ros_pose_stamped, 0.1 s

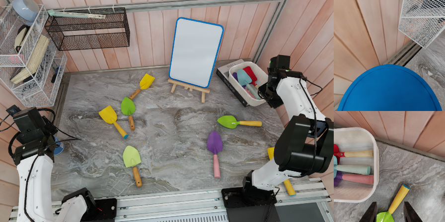R 341 -461 173, 29 -39 -87, -92 -36 -14, 31. L 254 466 227, 56 62 -55, 72 -69 -3, 58. Camera -116 1 846, 55 -2 -84, -8 -100 -2
right_pose: {position: {x: 0.3414, y: -0.4610, z: 0.1728}, orientation: {x: 0.791, y: -0.558, z: 0.238, w: 0.081}}
right_gripper: {position: 0.0311}
left_pose: {position: {x: 0.2544, y: 0.4664, z: 0.2271}, orientation: {x: -0.813, y: -0.340, z: -0.429, w: 0.199}}
left_gripper: {position: 0.0584}

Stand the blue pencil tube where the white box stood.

right_pose: {position: {x: 0.3419, y: -0.4596, z: 0.1724}, orientation: {x: 0.793, y: -0.556, z: 0.237, w: 0.078}}
right_gripper: {position: 0.0319}
left_pose: {position: {x: 0.2598, y: 0.4675, z: 0.2426}, orientation: {x: -0.800, y: -0.342, z: -0.452, w: 0.196}}
left_gripper: {position: 0.0177}
